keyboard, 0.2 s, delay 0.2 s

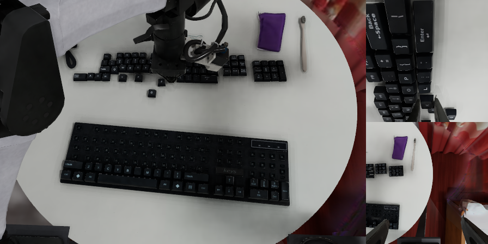R 349 240 243, -1 89 46, 100 3 -4, 92. L -35 510 349, -2 100 -1, -4 -1 -100, 16. Camera 535, -2 91 42, 100 2 0

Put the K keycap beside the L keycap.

L> f2 x3
